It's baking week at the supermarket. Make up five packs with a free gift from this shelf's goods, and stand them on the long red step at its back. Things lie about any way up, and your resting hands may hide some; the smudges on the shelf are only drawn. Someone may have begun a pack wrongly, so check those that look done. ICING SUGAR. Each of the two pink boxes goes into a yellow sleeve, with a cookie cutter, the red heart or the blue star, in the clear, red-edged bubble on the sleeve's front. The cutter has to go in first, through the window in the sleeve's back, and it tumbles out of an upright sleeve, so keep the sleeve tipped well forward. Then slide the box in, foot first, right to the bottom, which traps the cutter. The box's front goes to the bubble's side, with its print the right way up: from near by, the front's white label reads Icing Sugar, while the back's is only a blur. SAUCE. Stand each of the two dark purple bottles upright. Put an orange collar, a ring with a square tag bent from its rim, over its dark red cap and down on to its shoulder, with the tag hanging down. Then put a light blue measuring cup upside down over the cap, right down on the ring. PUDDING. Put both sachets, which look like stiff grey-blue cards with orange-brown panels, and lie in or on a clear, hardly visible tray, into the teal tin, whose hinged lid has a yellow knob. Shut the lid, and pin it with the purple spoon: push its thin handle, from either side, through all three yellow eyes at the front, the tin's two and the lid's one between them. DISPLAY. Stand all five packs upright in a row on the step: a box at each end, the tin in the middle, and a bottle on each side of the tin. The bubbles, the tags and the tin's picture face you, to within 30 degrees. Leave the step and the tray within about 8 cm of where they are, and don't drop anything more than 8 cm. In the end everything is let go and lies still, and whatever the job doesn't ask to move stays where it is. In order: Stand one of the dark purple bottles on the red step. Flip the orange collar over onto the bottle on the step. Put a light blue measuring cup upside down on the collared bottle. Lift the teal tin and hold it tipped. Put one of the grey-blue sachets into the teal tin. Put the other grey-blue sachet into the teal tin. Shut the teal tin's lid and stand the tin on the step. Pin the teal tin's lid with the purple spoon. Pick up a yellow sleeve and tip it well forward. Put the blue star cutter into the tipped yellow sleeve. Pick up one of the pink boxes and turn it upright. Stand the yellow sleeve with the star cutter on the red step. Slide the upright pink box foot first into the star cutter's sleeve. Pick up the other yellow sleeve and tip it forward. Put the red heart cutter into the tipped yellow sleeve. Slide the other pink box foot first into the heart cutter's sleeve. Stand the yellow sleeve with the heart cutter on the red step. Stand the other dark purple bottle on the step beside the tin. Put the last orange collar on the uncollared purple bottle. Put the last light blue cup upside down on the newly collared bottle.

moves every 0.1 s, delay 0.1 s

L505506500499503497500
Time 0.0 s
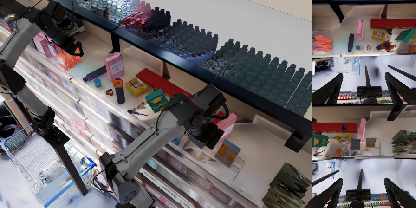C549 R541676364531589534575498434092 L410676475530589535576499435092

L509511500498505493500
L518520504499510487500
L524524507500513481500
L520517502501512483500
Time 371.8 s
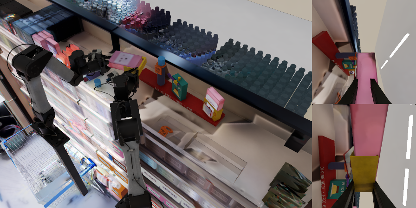C549 R478703475533499594499400500036 L452703494589501545500400500021

R498500500 L504501496501497500490
R498501500 L504501496
L505501496
L503502497
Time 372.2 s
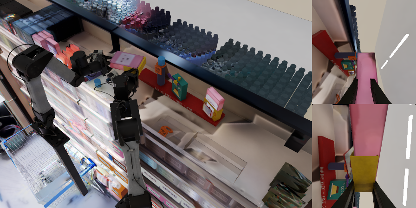C549 R477703475532499595499400499036 L454703493589500546500400500021

L503502497
R502501500 L503502497501499501490
L503502497
L502502498
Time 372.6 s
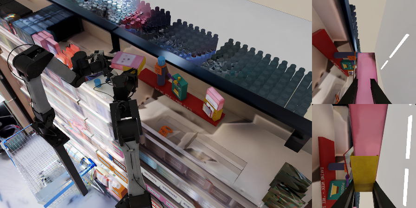C549 R477703475532499595499400499036 L455703493589500546500400500021

L502502498
L501502498
L501502498
L501502498
L501502498
L501502498
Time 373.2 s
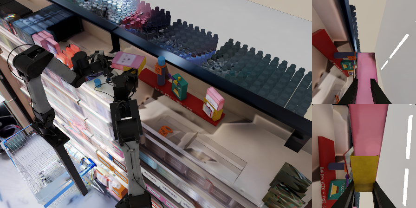C549 R477703475533499595499400499036 L455703492589500546500400500021

L500502498
L500502498
R498501501 L500502498
R498501501 L500502498
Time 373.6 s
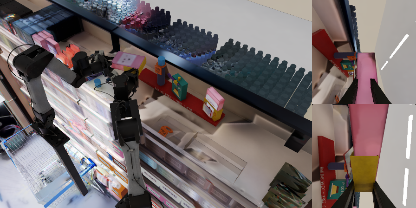C549 R477703475533499594499400499036 L456703492588500547500400500021

L500502498
L500502499500501501530
L500502498500501501530
L500502498500501500523
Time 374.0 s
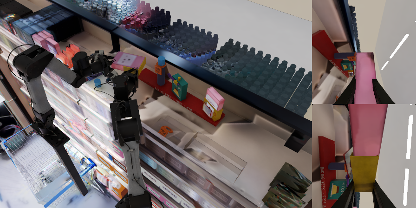C549 R474704475530501596499400501036 L456702492588499547500400498049

R506497500 L499502499
R512497500502504500490 L499504499
R512497500502504500490 L499505499
R509498500502503500490 L499504499
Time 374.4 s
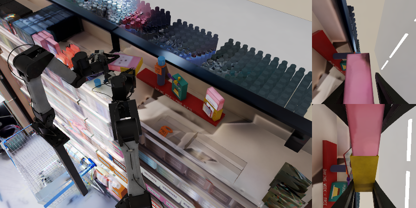C549 R474703475529500596499400500036 L456702492588499547500400497050

R508500500 L499504500
R508501500 L499504499
R507503500 L499504499
R506503500 L500504499
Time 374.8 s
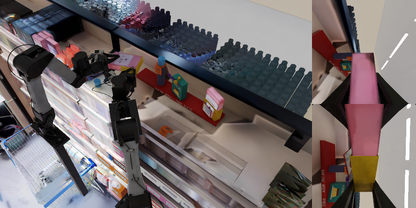C549 R475702475530499595500400499036 L456702492588499547500400497050

R503502500 L500504498
L500504498
L500503499
L500503499
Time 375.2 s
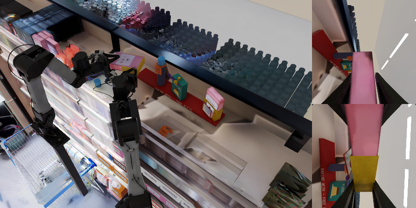C549 R476703475531499595499400499036 L456702492589499547500400498050

L500502499
hold
hold
hold
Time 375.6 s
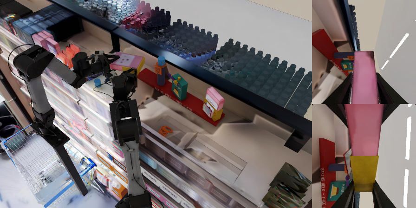C549 R476703475531499595499400499036 L456703492589500546501400499050

hold
L494500498
L489500495
L478498488
L468491484503501498500
L473484486505501497500
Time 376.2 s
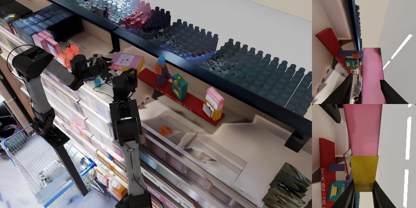C549 R476703475531499595499400499036 L449707488588503547502400502050

L473483484507502499500
L470483481509502501500
L475484484509502501500
R503498495500496503490 L489483489515504506500
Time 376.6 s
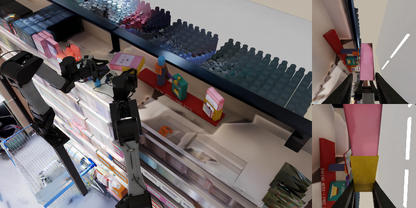C549 R476703475531499595499400499036 L440704484589501546502400498050

R508497491500492507490 L500485493518505512500
R517496480499487511490 L504482495522507515500
R524486470499483515490 L507471498527508514500
R518472473502485515490 L507467501527507510500
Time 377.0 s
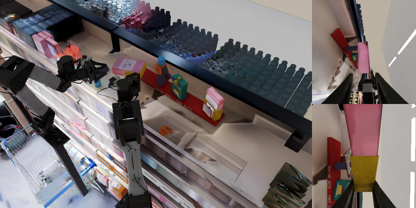C549 R484709470523507597507400506036 L441706481591513540519403489050

R515464473504482518490 L507467500527508510500
R512470471502478519490 L508470500527509512500
R511481468499475521490 L509468499529512512500
R513484468498475521490 L510465499531513512500
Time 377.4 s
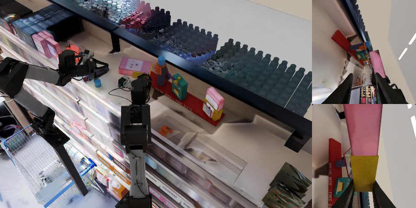C549 R492702463509509599521402506036 L442705480592521534530408475050

R507485469497475522490 L510466498532515511500
R501485470497474522490 L510466498532516511500
R496484472497474522490 L511466498532517510500
R494486473497473522490 L511466498532518509500
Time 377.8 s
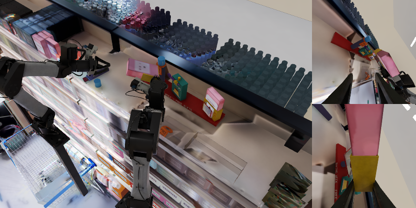C549 R500700456490512599539409515036 L444702479592530525538420454050

R491488476496474522490 L511468498532518508500
R489489477496474522490 L512472497531519508500
R486487481496474522490 L513474497530520507500
R485486485496474523490 L513474497530521506500
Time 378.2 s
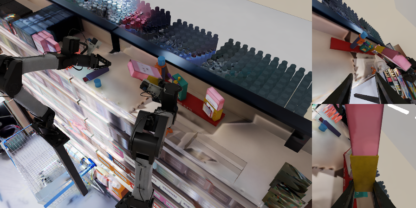C549 R502699451468511594553420527036 L446698478592536516537436433050

R484487491495475523490 L513473497530522504500
R484493494493476523490 L513473496529523503500
R482500497491476524490 L513473496529524501500
R481502499490477524490 L513473495529524500500
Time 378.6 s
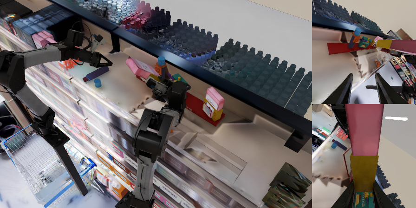C549 R499694450446502584562433541036 L449695477591542503524454414050

R477502502489477525490 L513473495529525499500
R475503504488477525490 L513473495529525498500
R473503507488478523490 L513473496529525495500
R472504509488479522490 L513474495528525494500
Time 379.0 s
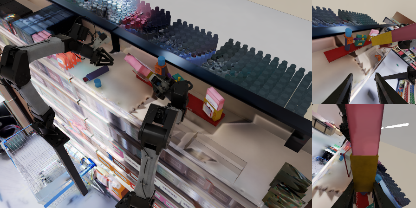C549 R496693452432492573564444553036 L451692476589545492507470405050

R475504507490484516490 L513474494527525493500
R480505505490489511490 L513474494527526492500
R488503503492494506490 L513474494527526490500
R493500502496497503490 L513475495527526489500
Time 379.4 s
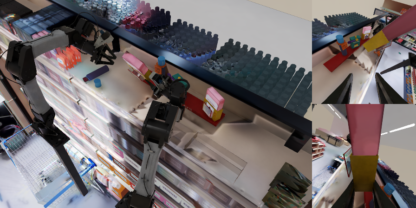C549 R491693454424487564562453563036 L454688474586546478481489402050

R494501502497498502490 L513475494526525487500
R494503502497499502490 L514475494525525486500
R495503503498499502490 L513475494524525485512
R495503503498499502490 L513475494524524483512
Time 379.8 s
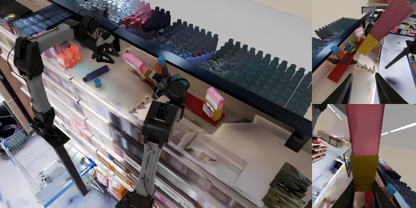C549 R490693454424487564561454564036 L456685472583545466460506409059

R496503503 L513475494525524481506
R497503502 L513475493524523480500
L513476493522522480500
L513477493520521480500
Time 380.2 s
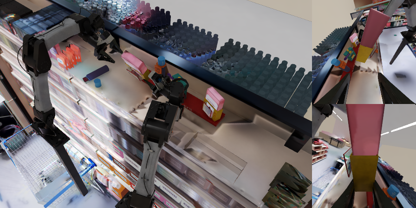C549 R489693454423487563561456566036 L459681471580541456444526422061

L514481491515517483500
L514485490512513485500
L512487489508510488500
L511488491505506491500
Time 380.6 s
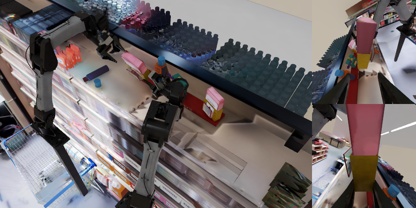C549 R489693454423487563561456566036 L462680469578538450438538432061

L511490494504504493500
L511492494502502495500
L510494493501502496500
L507495492
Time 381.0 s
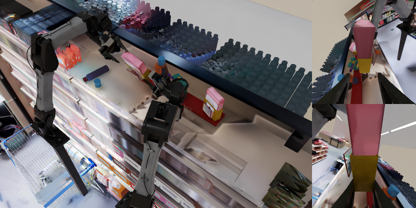C549 R489693454424487563561456565036 L466680468578537450438544435061

L504494492
L502493493
L501491494
L500491494
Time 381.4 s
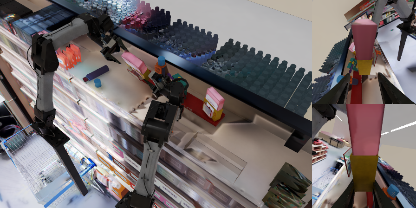C549 R489693454424487563562456565036 L467681468578537449437543435061

L500490494
L500490494
L500491495
L499491496
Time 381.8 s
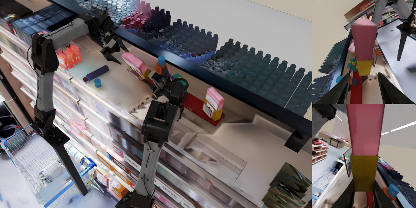C549 R489693454424487563562456565036 L467680467578536449437542435061

L499492497
L499494498
L500496499
hold
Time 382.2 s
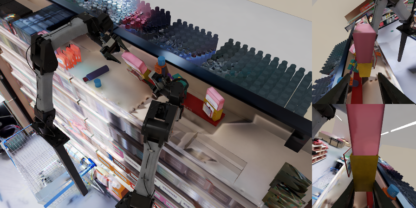C549 R489693454424487563562456565036 L467678466578535449438544435061

hold
hold
L500501499499499501500
L500502498498499502500
L504506493497499503500
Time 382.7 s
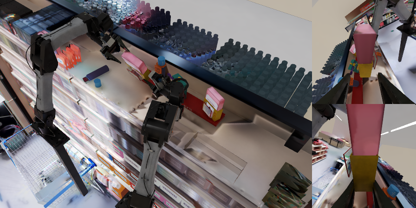C549 R489693454424487563562456565036 L467678466579535449438544435061

L508508491497498503500
L507509491496498503500
L506508493496498504500
L505508496497498504500
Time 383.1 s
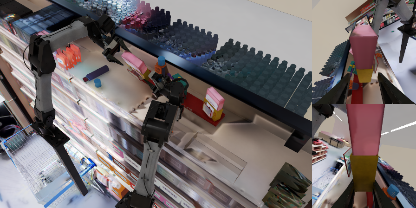C549 R489693454424487563562456565036 L470679463579533449439544434061

L506508496499498503500
L506508496499499503500
L504507497500499504500
L504507498501499503500
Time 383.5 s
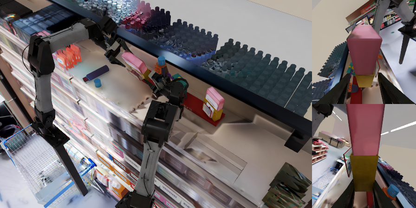C549 R489693454424487563562456565036 L472680461579533448438543434061

L506507500503499501500
L504508500502498501500
L501508501501498503500
L499506501500498504500
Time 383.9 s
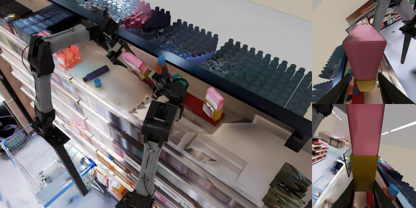C549 R489693454424487563562456565036 L474681461579532448439545435061

L499505502501498503500
L499505502501498503500
L499505502501499503500
L499505501
